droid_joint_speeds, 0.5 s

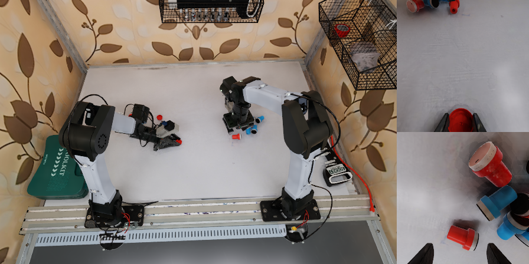R joints 27 110 80 -62 0 11, 311 -150 47, -2 -1 -100, 27 -96 1, 56. L joints -13 111 47 -7 59 68, 287 92 13, -3 -88 -48, -100 3 1, 25. Camera -174 10 831, 52 -1 -85, -3 -100 -1

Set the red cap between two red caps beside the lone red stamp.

[0.10, 0.35, 0.51, -0.51, 0.19, -1.19, 0.44, 0.00, -0.01, 0.00, -0.01, 0.00, 0.00, 0.81]
